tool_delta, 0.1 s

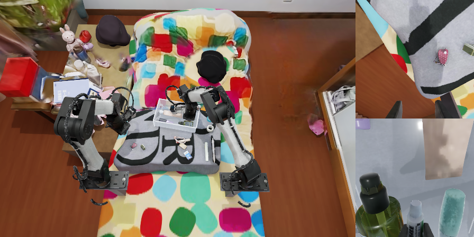R 63 1103 578, -1 100 -4, 21 4 98, 14. L -295 999 451, -1 100 -1, 81 0 -59, 33. Camera 1132, 0 88 47, 100 1 0

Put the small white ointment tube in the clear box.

R514508505497504498499 L500500500500500500499
